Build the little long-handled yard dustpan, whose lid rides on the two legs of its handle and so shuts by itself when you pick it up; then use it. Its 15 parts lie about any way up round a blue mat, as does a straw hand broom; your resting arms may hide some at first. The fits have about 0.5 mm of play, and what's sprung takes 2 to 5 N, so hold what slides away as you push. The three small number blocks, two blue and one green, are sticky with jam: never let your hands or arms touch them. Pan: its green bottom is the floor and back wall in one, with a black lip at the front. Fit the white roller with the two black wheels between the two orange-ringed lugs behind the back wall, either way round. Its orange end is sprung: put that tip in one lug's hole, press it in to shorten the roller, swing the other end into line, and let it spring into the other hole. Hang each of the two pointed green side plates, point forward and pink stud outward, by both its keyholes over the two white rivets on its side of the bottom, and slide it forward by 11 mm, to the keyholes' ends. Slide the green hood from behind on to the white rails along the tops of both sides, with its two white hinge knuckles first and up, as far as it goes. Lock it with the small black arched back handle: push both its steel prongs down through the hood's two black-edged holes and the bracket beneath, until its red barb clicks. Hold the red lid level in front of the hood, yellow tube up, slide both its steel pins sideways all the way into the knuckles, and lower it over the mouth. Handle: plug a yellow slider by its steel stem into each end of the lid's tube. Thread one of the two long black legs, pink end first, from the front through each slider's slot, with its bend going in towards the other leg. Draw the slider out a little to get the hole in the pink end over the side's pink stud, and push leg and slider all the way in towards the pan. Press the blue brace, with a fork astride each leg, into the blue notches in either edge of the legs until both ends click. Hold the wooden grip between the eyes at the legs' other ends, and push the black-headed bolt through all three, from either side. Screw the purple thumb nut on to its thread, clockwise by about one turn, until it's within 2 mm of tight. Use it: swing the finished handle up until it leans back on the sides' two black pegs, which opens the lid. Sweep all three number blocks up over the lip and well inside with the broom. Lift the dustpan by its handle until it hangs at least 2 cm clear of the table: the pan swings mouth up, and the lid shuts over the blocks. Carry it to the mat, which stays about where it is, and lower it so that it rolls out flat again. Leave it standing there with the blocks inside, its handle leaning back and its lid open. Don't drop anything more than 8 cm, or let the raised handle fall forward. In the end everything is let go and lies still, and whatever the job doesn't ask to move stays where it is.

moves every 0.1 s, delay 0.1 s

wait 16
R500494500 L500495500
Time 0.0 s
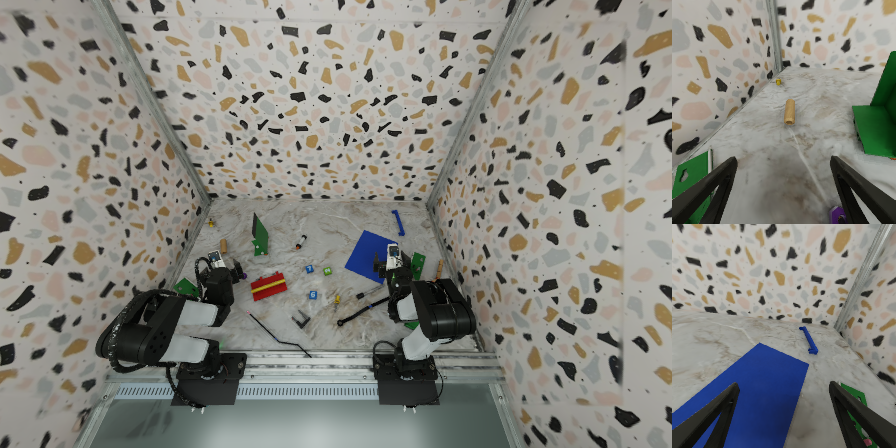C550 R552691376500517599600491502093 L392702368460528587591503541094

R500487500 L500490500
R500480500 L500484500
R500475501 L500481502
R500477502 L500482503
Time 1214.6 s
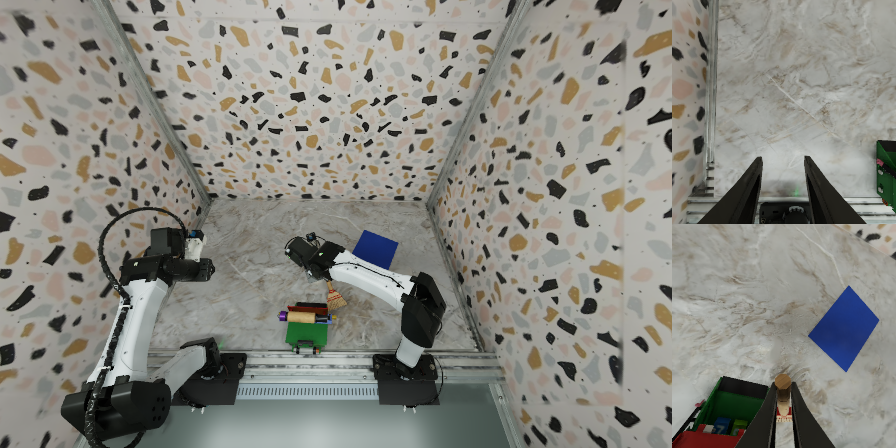C550 R490681350503587550594480528014 L400676344502585552600495503043

R514500505501480488490
R513504504499480488490
R514507503497480488490
R515510501495480489490
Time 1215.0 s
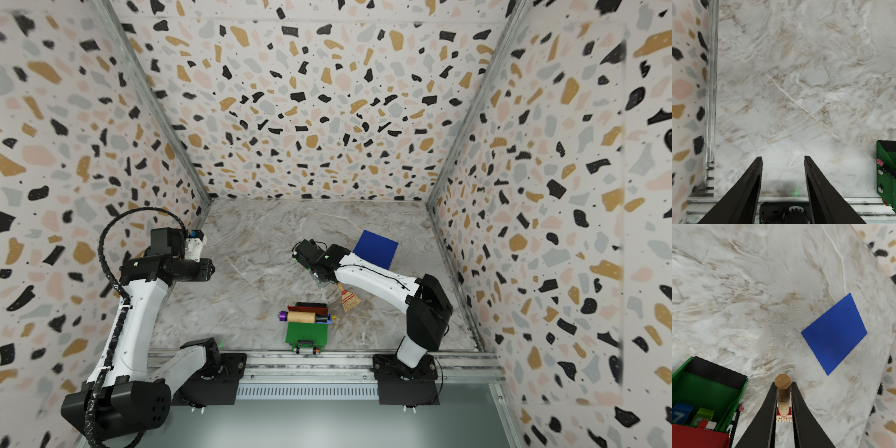C550 R497686347507588546583469547015 L400676344502585552600495503043

R516511500494481489490
R516512498493481490490
R516513497493480490490
R518514495491480490490
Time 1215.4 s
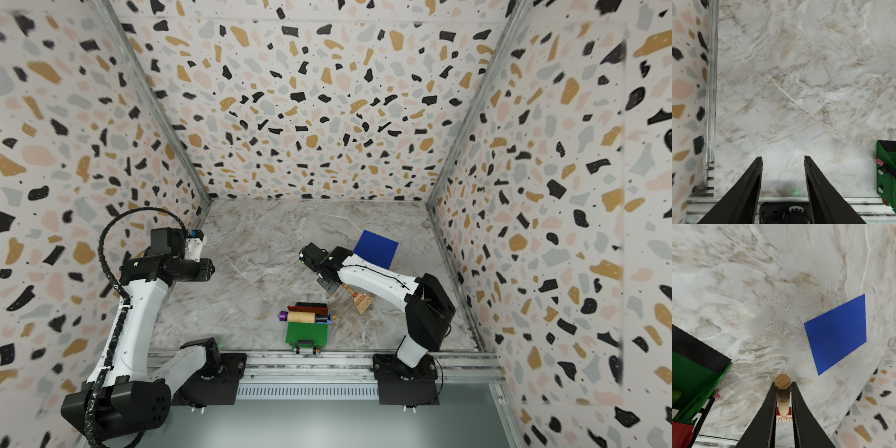C550 R504693343512592538568465564015 L400676344502585552600495503043

R518514494491480491490
R518514493490481491490
R519514491489480491490
R519514490488480492490
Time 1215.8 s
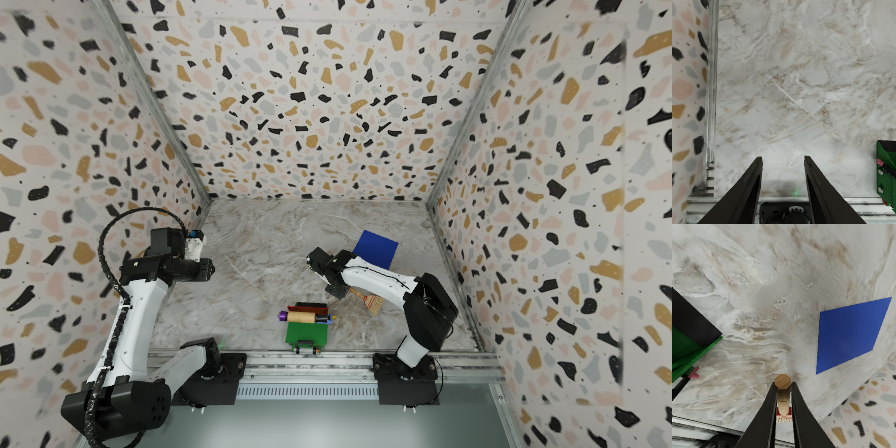C550 R512700338517595528550468580015 L400676344502585552600495503043

R520514488487480492490
R521514486487480493490
R522513485486480493490
R516507490490485496490
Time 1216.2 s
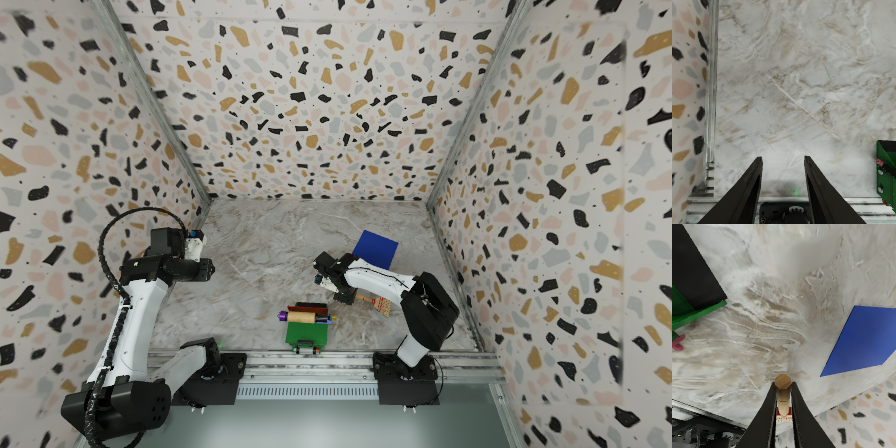C550 R518705333520596518535476591015 L400676344502585552600495503043

R514505491491486497490
R513505491491487497490
R514506491491487497490
R511503494493491498490
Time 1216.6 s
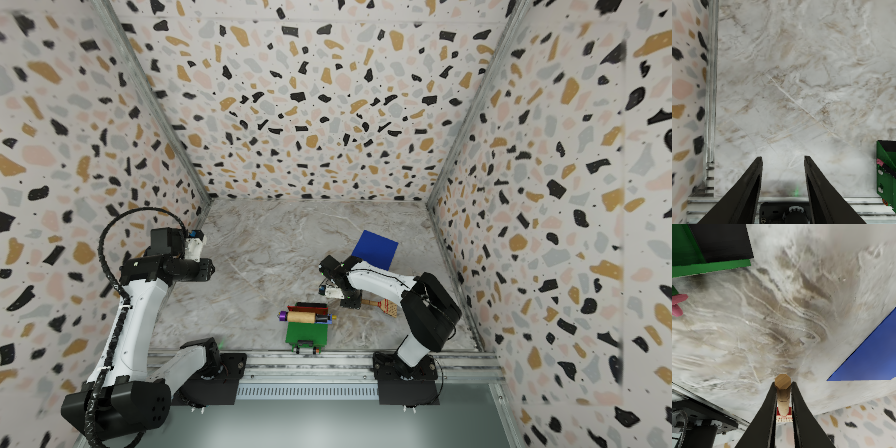C550 R524708327523597509519487597015 L400676344502585552600495503043

R510502495494492498490
R509501495495493498490
R510502495495493498490
R510501495495494498490
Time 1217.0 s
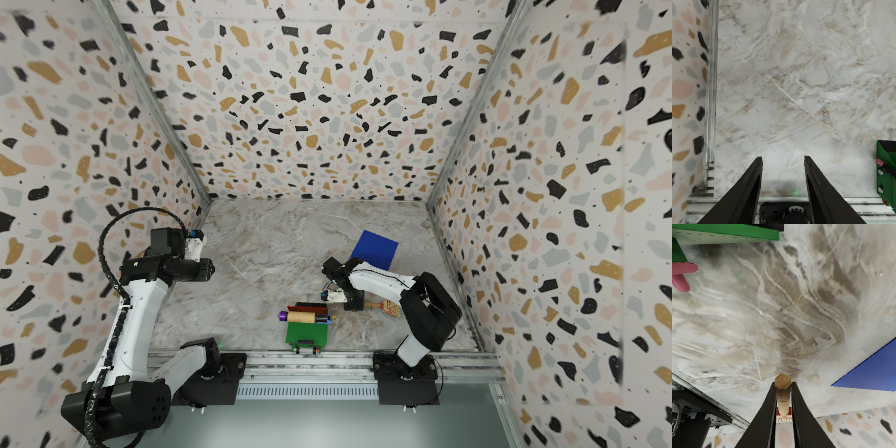C550 R527710325524597504511493599015 L400676344502585552600495503043

R509500496496495499490
R509500496496495499490
R509500496495495499490
R508499497496496499490
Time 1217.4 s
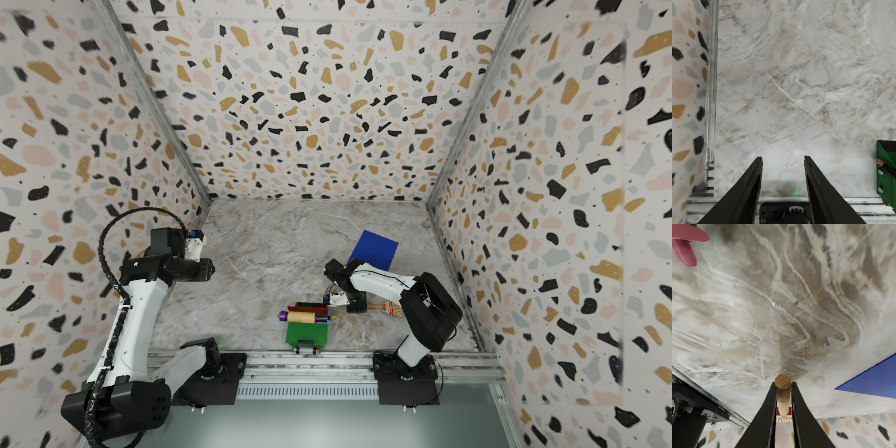C550 R529711323525597501506497600015 L400676344502585552600495503043

R507498498497497499490
R506498499498498498490
R505498500
R505497500
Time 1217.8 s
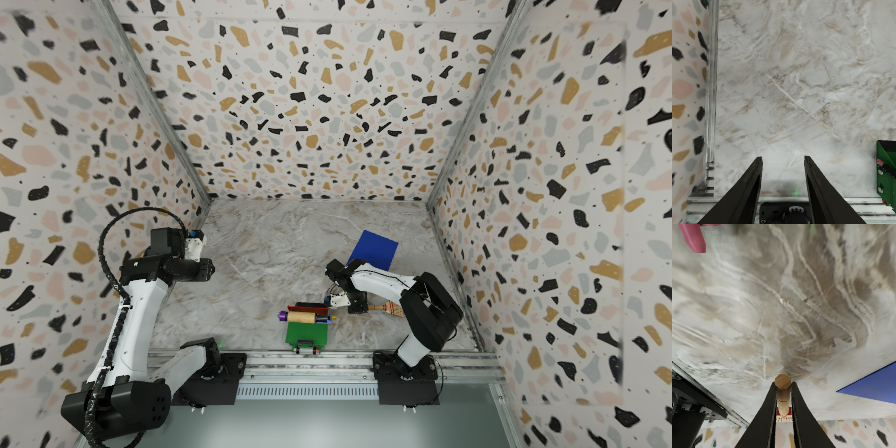C550 R530711322525597500503499600015 L400676344502585552600495503043

R505497500
R505497500
R505497501
R505497501
R505497501
R505497501
R504497501
R504498501
R502498501
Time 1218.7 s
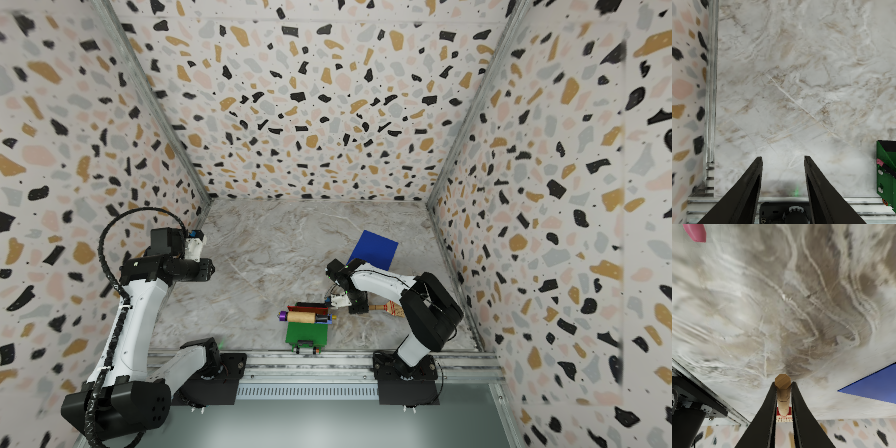C550 R530711322525597499503500600015 L400676344502585552600495503043

R501498501
R501498501
R501498501
R501498501
R501498501
R500498502
R500498502
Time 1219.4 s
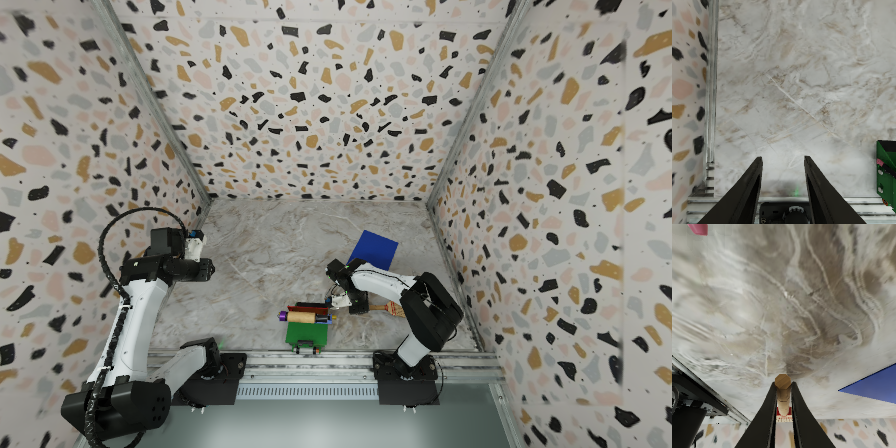C550 R531711322526597498503501600015 L400676344502585552600495503043

R499499502
R499499502
R499499502
R499503502
R499508502
R499511502
R499514502501501501490
R498514502
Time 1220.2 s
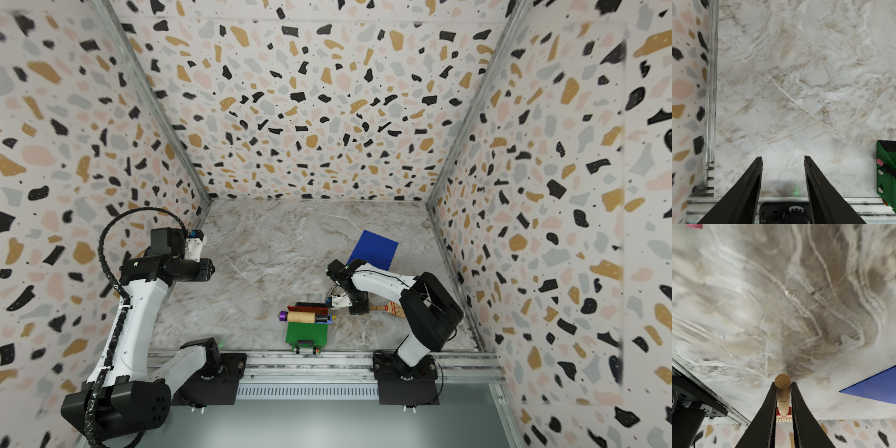C550 R531711321526597498503501600015 L400676344502585552600495503043

R498514503
R498515503
R498516502
R498514501
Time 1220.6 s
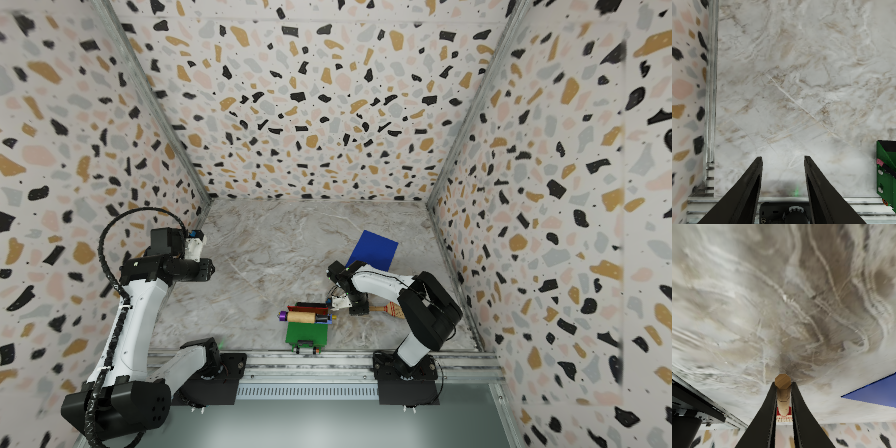C550 R531714322525597499503500600015 L400676344502585552600495503043

R498511501
R498508501
R499507501
R499507500
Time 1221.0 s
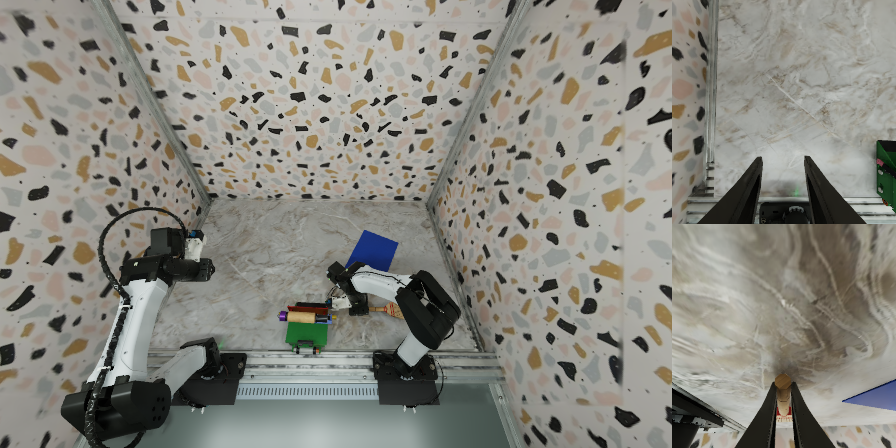C550 R531715322525597499503500600015 L400676344502585552600495503043

R499507500
R499507500
R500507500
R500507500
R500506500
R499505500
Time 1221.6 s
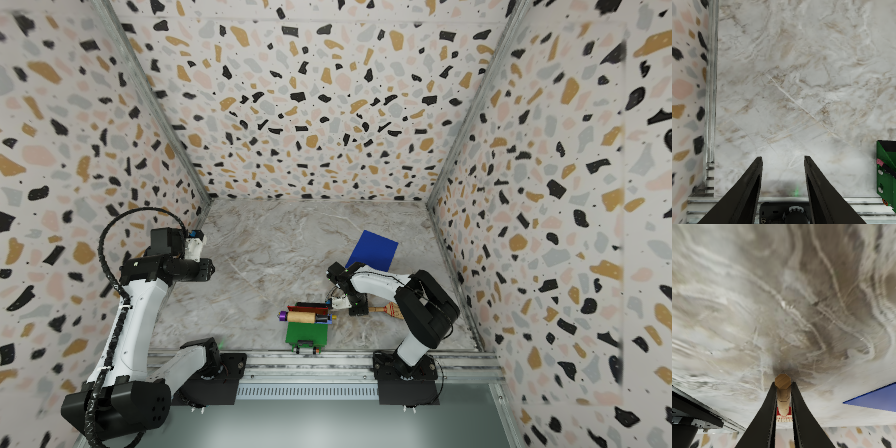C550 R531716322525597499503500600015 L400676344502585552600495503043

R499505500
R500504500
R500504500
R500504500
R500504500
R500504500
R500504500
R500503500
hold
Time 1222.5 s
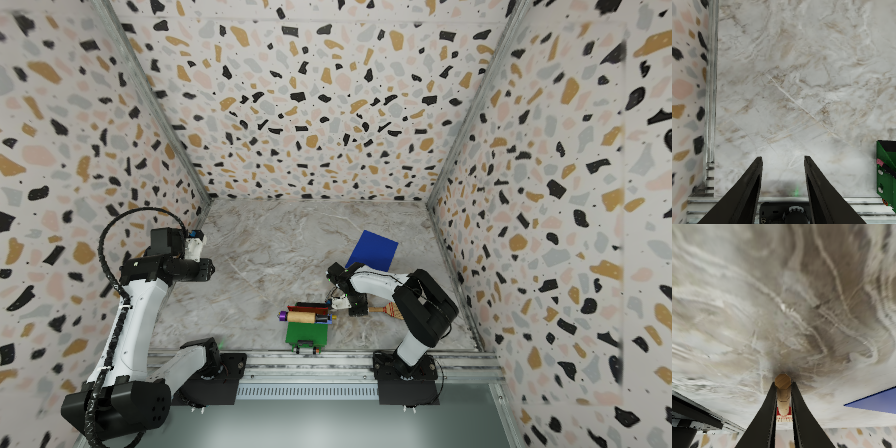C550 R531717322525597499503500600015 L400676344502585552600495503043

hold
R499501500500501500519
R500501500500501500519
R500501500500501500516
hold
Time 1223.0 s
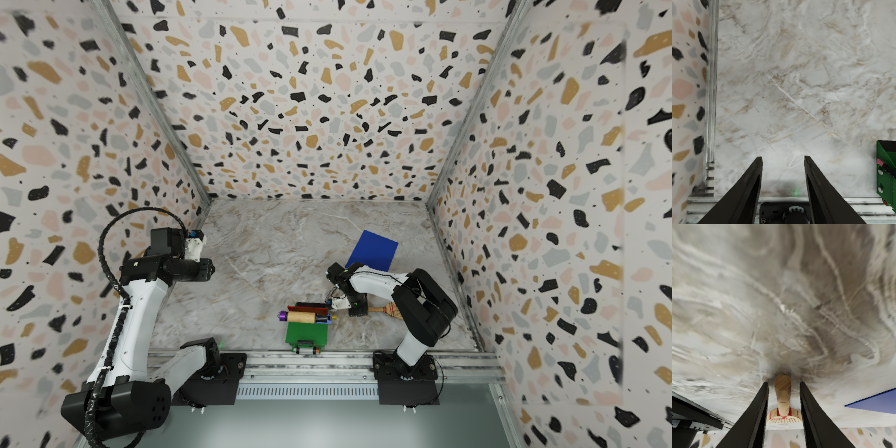C550 R531717322525597499503500600032 L400676344502585552600495503043

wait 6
R498493500
R497487500
R495482500
R493476501
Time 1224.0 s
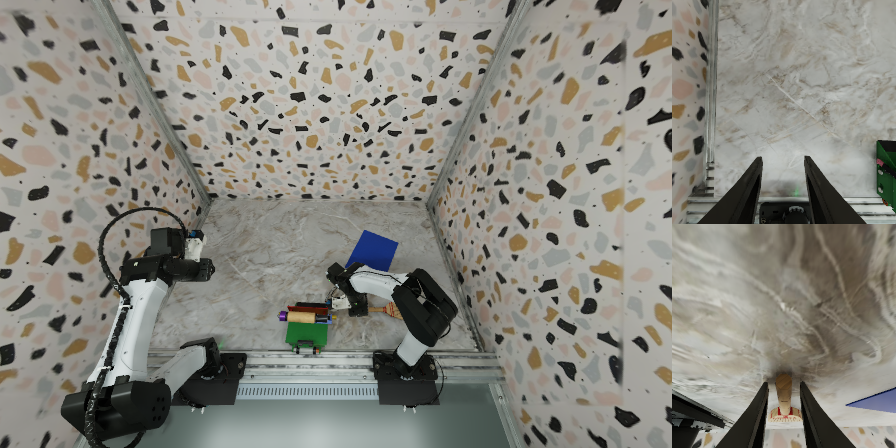C550 R531716322526597498504501600032 L400676344502585552600495503043

R493474501
R493472499
R494472498
R494472498
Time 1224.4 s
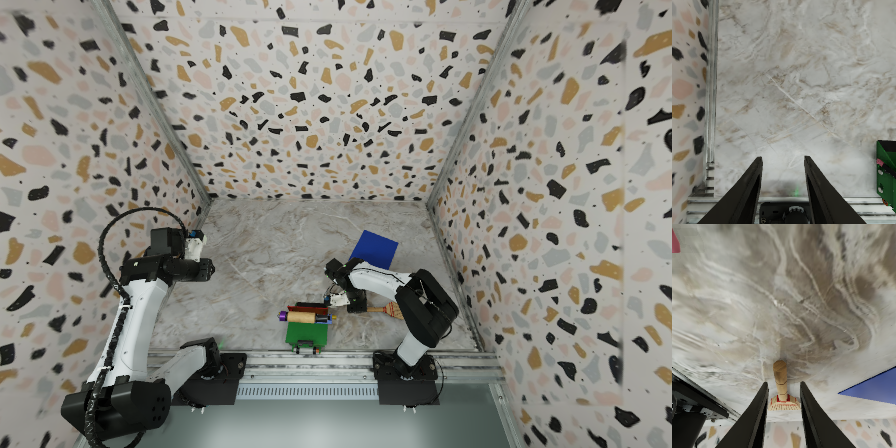C550 R529711323526597498505500600032 L400676344502585552600495503043

R489469502504500503532
R485466506507501504532
R477454511513502508516
R471445515518504510500
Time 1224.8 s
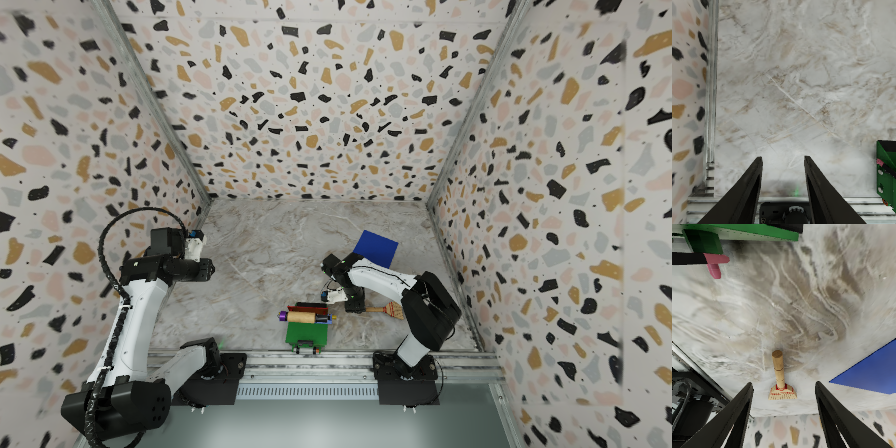C550 R527706324525597500506498600064 L400676344502585552600495503043

R471438515521506512500
R473436514522508513500
R479439511521509513500
R481442508520510514500
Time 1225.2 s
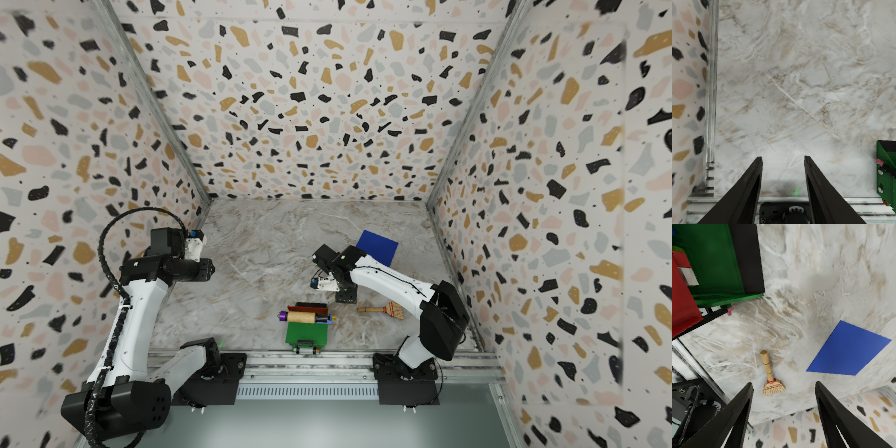C550 R516689329512597519512480597064 L400676344502585552600495503043

R483444506520510516500
R484445506520511517500
R485446505520511519500
R485446505520511521500
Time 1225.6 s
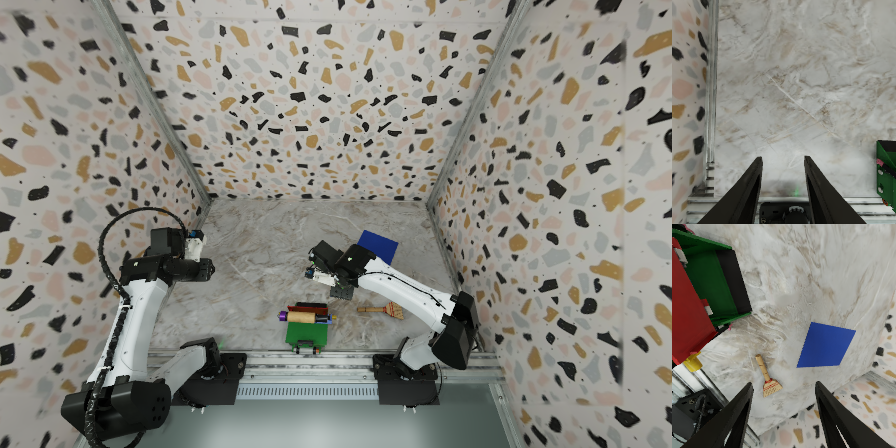C550 R510676330502594534524467591064 L400676344502585552600495503043

R486446504519511523500
R484444504519511525500
R481440501520509527500
R479438497520507528500
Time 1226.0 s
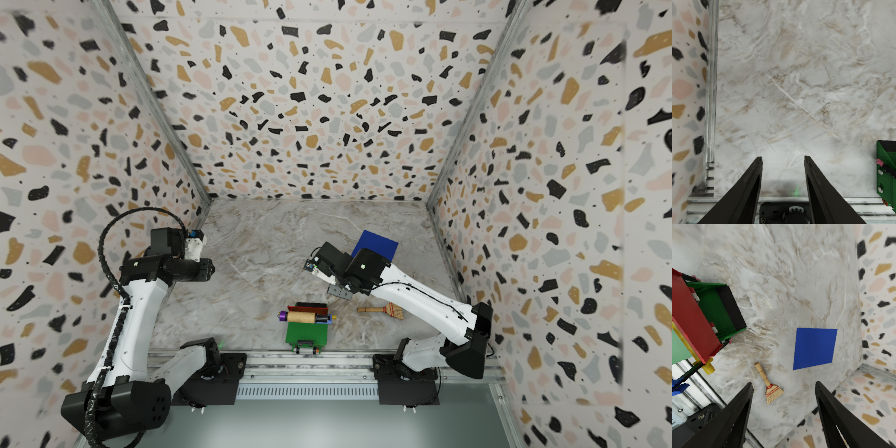C550 R507666329491588547537459584064 L400676344502585552600495503043

R477437489520502527500
R475436483521498527500
R475441477520493523500
R477446475518491520500
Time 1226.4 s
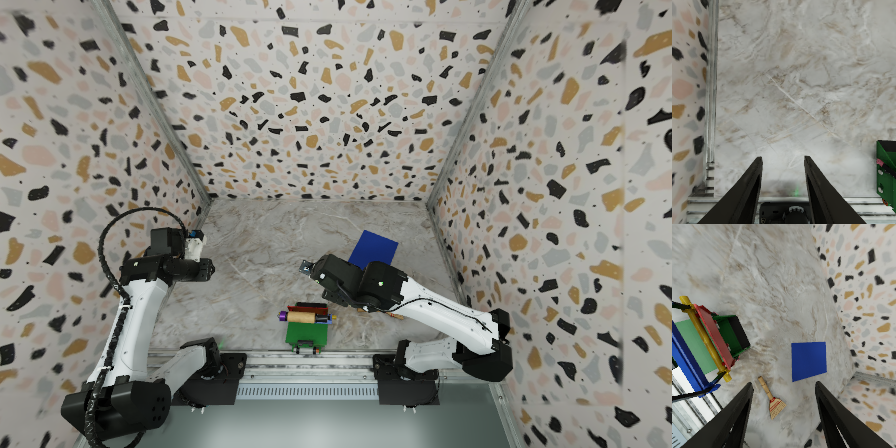C550 R501655324477579557542455579064 L400676344502585552600495503043

R482455483515493516500
R483459480514491514500
R483460476515488512500
R483461468516484511500
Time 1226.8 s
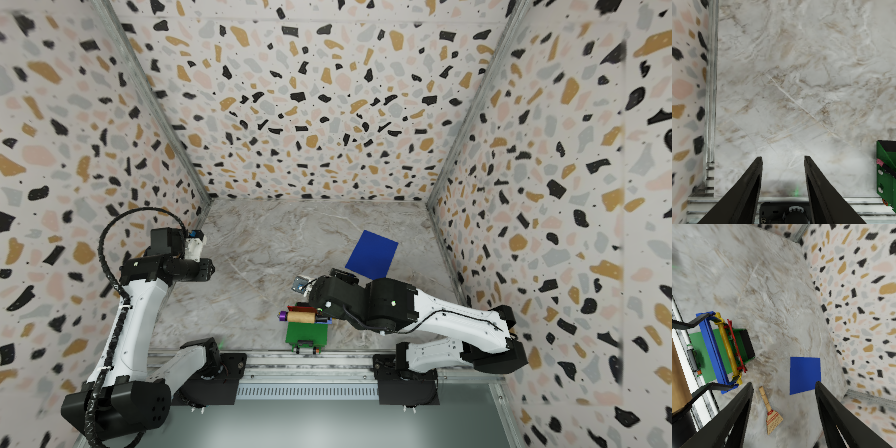C550 R495648313462569562533448579064 L400676344502585552600495503043

R485463467516483509500
R488468467516483509500
R489472467515483508500
R492479467515483508500
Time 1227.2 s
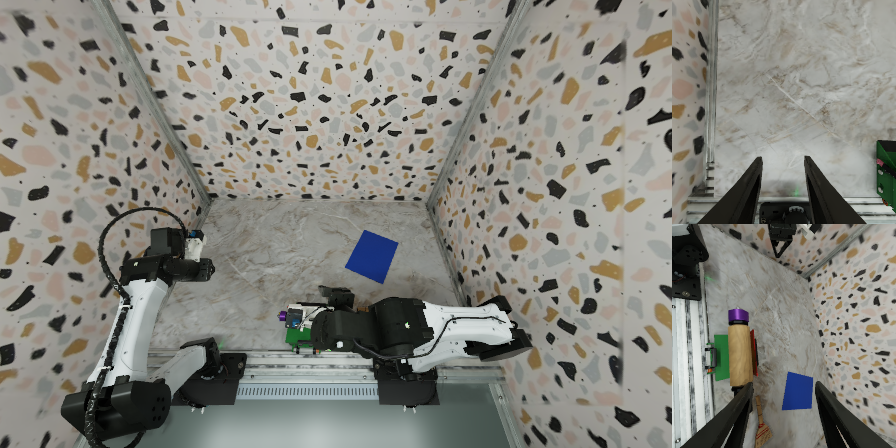C550 R492644300447561559515438577064 L400676344502585552600495503043

R493484470514484508500
R495486479511489509500
R495490490507495510500
R495493497504499511500
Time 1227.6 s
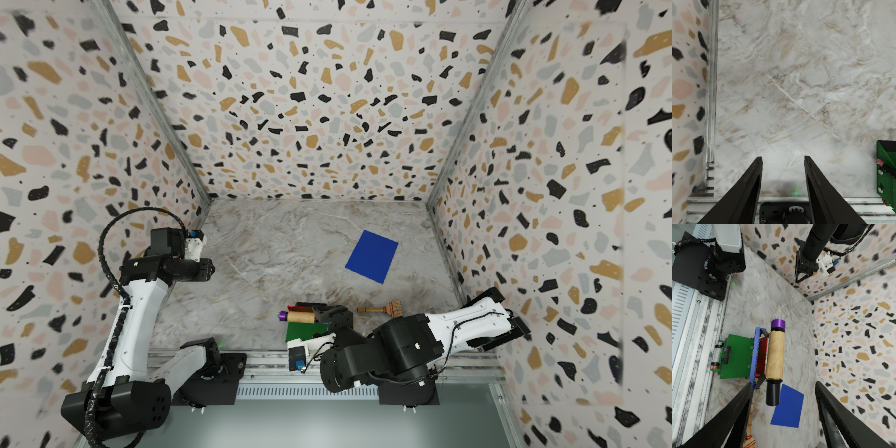C550 R492646290437556554498430571064 L400676344502585552600495503043

R495496499502500511500
R495494499501500511500
R495488499501501512500
R495486499500501512500
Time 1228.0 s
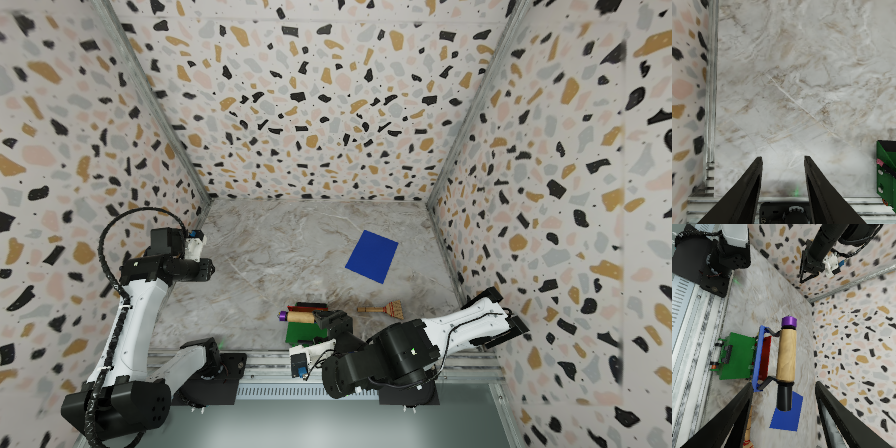C550 R492651289437555554497428569064 L400676344502585552600495503043

R495487499500501511500
R496489500500501511500
R496490500500501510500
R496490500500501510500
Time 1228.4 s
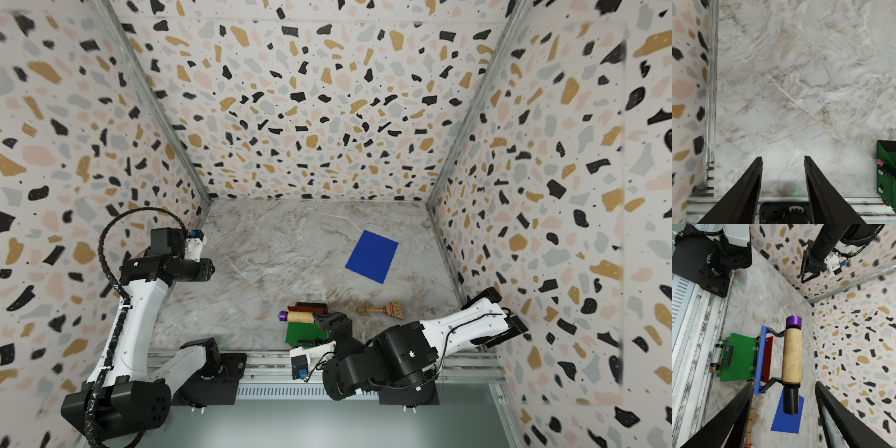C550 R492654289436554555497427569064 L400676344502585552600495503043

R495486500499501511500
R495484500499501511500
R495481500499501511500
R496481500500501510500
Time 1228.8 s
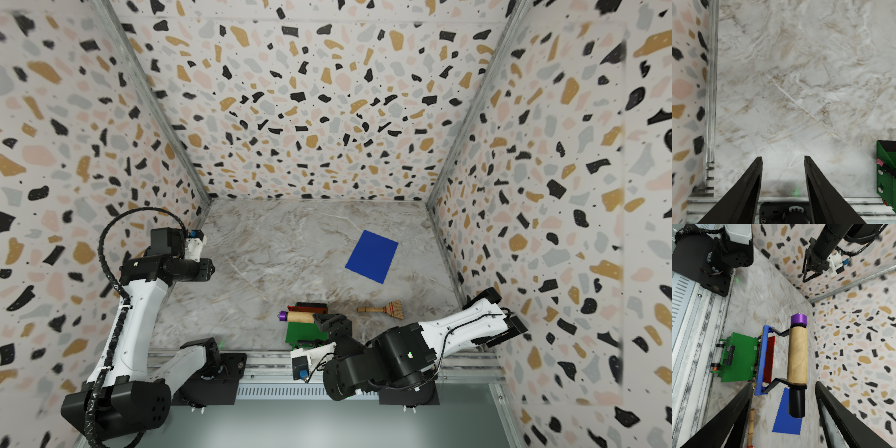C550 R492655289436554554497427569064 L400676344502585552600495503043

R496482500500501510500
R496482501500501509500
R496482501500501510500
R496482501500501510500
R496482501499502510500
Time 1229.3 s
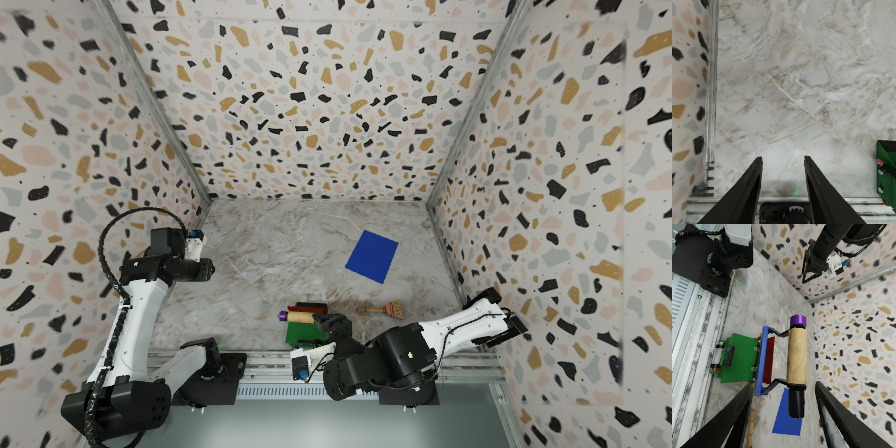C550 R491655289435553554497427569064 L400676344502585552600495503043

R497482501499502509500
R496482501499502509500
R496482501499502509500
R497482501499502509500
R497482501499502509500
R496482501499502509500
R496482501499502509500
R497482501499502509500
R496482501499502509500
R497482501499502509500
R497482501499502509500
R497482501499502509500
R496482501499502509500
R496482501499502509500
R497482500499501509500
R497483500499501509500
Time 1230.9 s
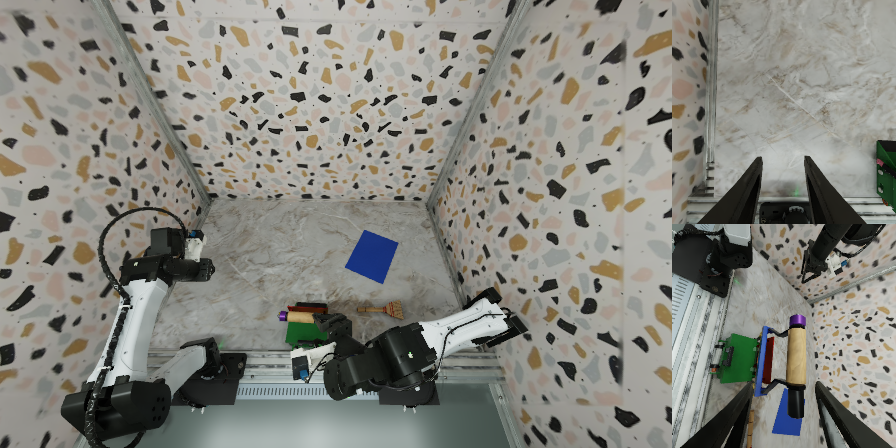C550 R491655289435553555498427568064 L400676344502585552600495503043

R497483500499501509500
R496483500499501509500
R496484500499501508500
R497485500499501508500
R497485500500501508500
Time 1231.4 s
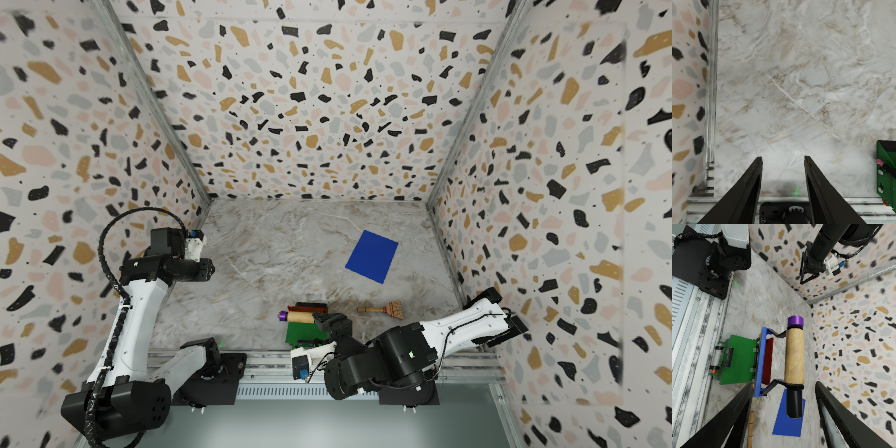C550 R491655289435552555499427569064 L400676344502585552600495503043

R497485500500501508500
R497485500499501508500
R497486500499501507500
R497486500499501507500
R497486500499501507500
R497486500499501507500
R497486500499501507500
R497486500499501507500
R497487500499501507500
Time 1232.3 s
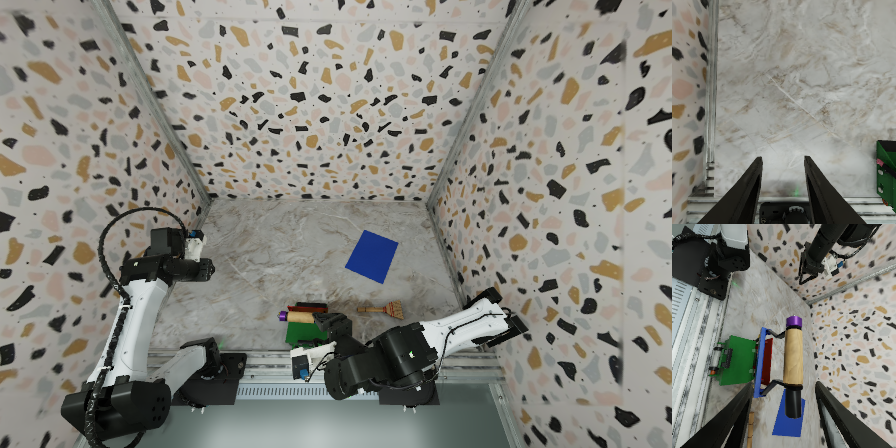C550 R491654289434552555500427568064 L400676344502585552600495503043

R498488500499501506500
R498491499500500504500
R499493499
R499494499
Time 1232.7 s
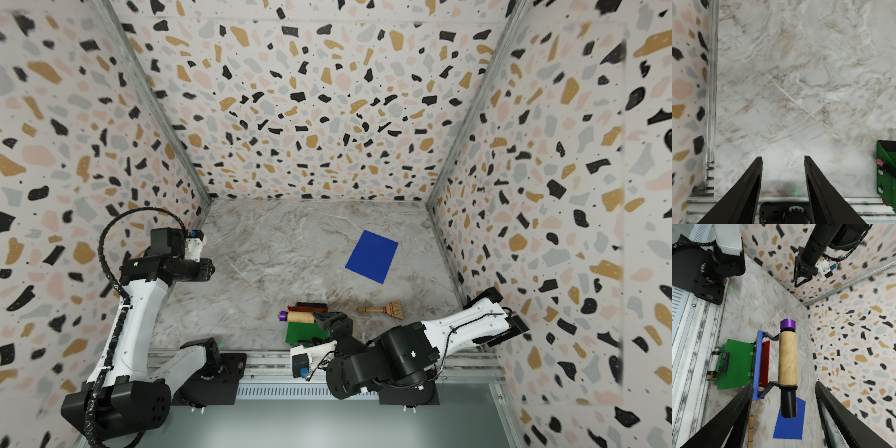C550 R490652290433549555503427568064 L400676344502585552600495503043

R499495499
R499494499
R499495499
R499495499
R499495499
R499495499
R499495499
R499495499
R500496500
R500498500
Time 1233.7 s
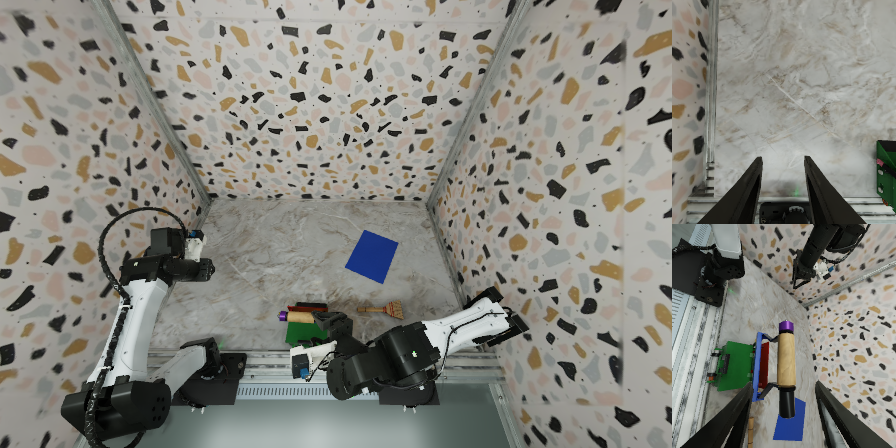C550 R490651289432548555504427569064 L400676344502585552600495503043

hold
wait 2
R496502504
R491503507
R487506509
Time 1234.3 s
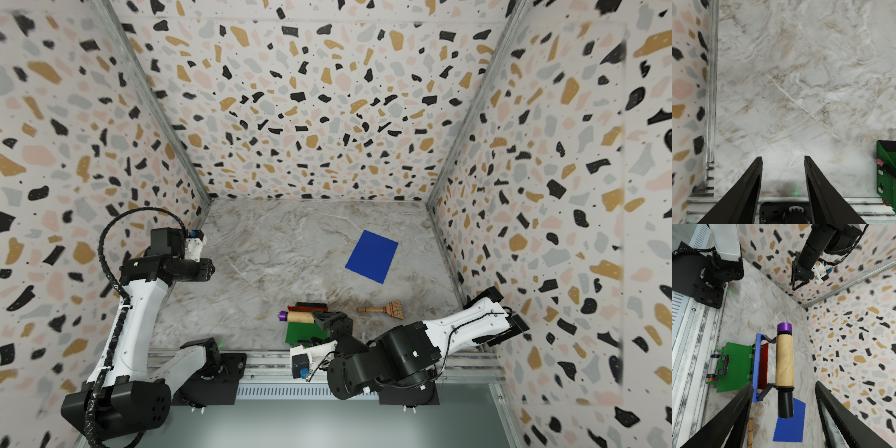C550 R490650290431547555505427568064 L400676344502585552600495503043

R485510509
R484516506499498498500
R484520504499497497500
R488519500499496496500
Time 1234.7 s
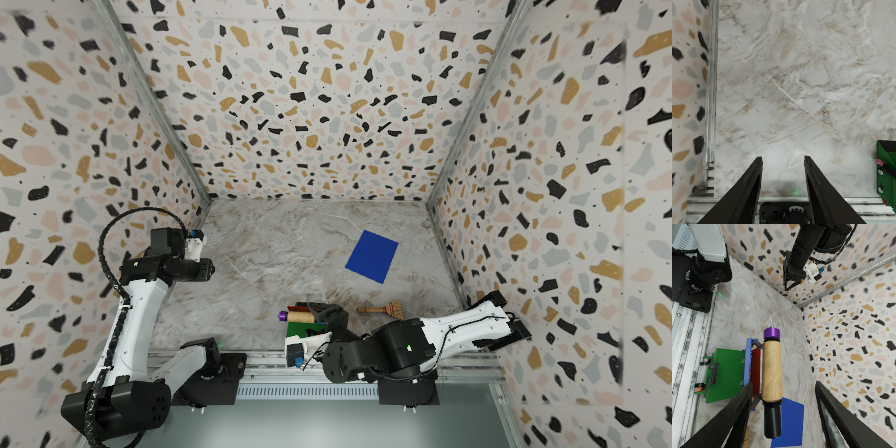C550 R487649294432545558509427568064 L400676344502585552600495503043

R489517500499496497500
R489516500499497497500
R489517502499497497500
R489517502499497496500
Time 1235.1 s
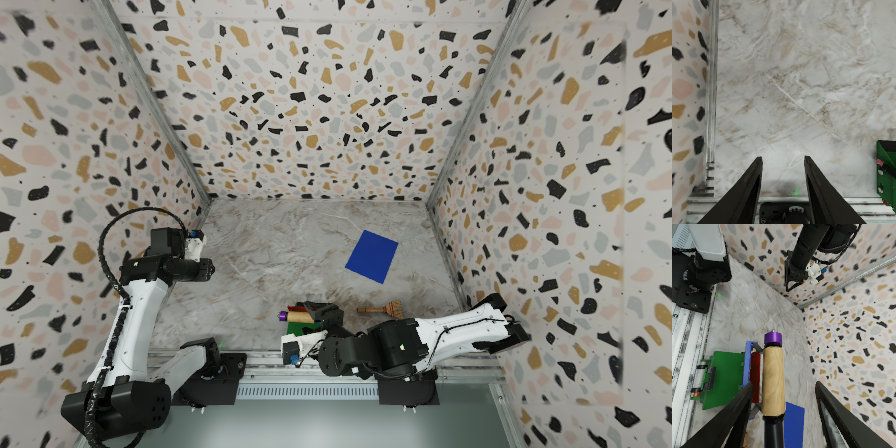C550 R484651295431545557508427567064 L400676344502585552600495503043

R490518502498497496500
R490518502498497497500
R491517500498497497500
R493516499499497497500
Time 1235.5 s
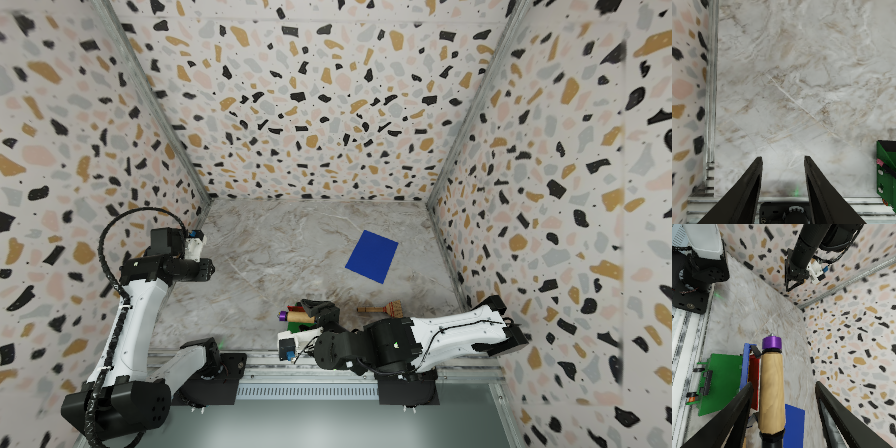C550 R482652297431545557508427568064 L400676344502585552600495503043

R494514497499497497500
R496514498499498497500
R497514498498498496500
R497515498498498496500
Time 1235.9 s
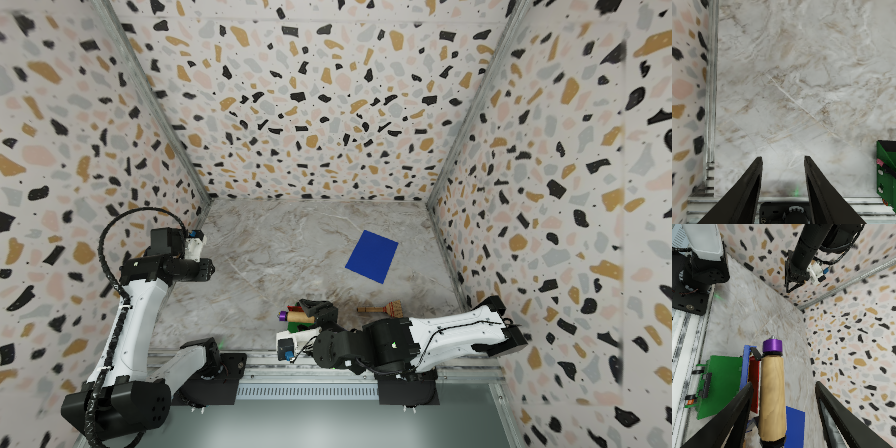C550 R481653297431545557508427567064 L400676344502585552600495503043

R497515498498498496500
R497514498498498496500
R498514498499498496500
R498514498499498496500
R498514499499498496500
R498514499498498496500
R498514498498498496500
R498513498498498497500
R498513498498498497500
R498513498499498496500
R498513498499498496500
R498513498498498497500
R498513498498498497500
R498513498499498496500
R498513498499498496500
R498513498498498497500
R498513499498499497500
R498513498499498497500
R498513498498498497500
R498513498498498496500
R498513498499498496500
R498513498499498497500
R498513499499499497500
R498513499498499497500
R498513499498499496500
R498514499499499496500
R498513499499499497460
R498513499498499497460
R499513499498499497460
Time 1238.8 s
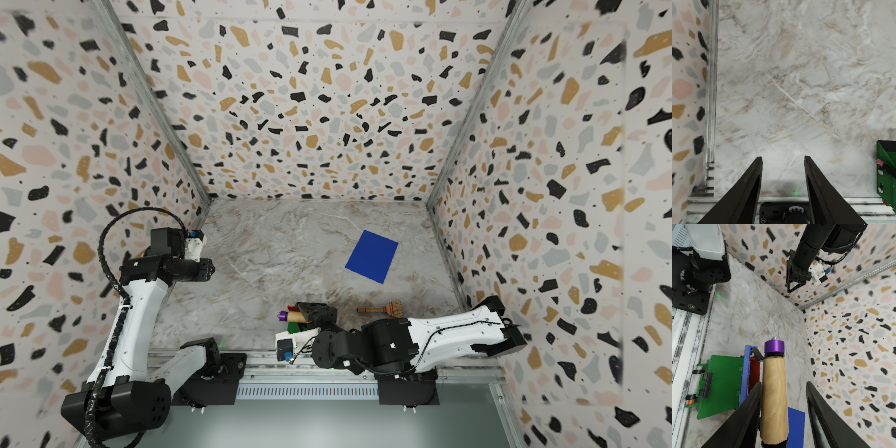C550 R481653297431545556507427567035 L400676344502585552600495503043

R498511499498499497475
R498511499499499497477
R498511499499499497477
R499512499499499497477
R499511499499499497490
R499511499499499497490
R499511499498499497490
R499511500499499497490
R499512499499499497490
R498511499498499497490
R498511499498499497490
R499511499499499497490
R499511499499499497537
R499511499499499497537
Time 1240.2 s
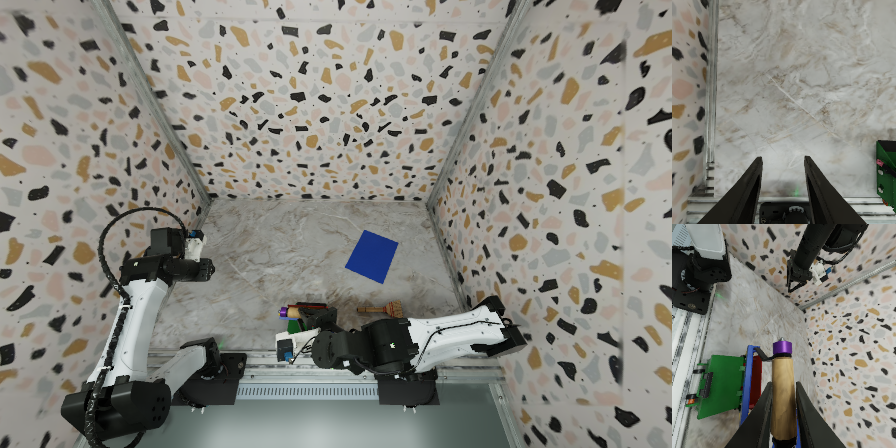C550 R481653297431545556507427567027 L400676344502585552600495503043

R499512499499499497529
R499511499498499497500
R499513499499499497500
R498514499499499497500
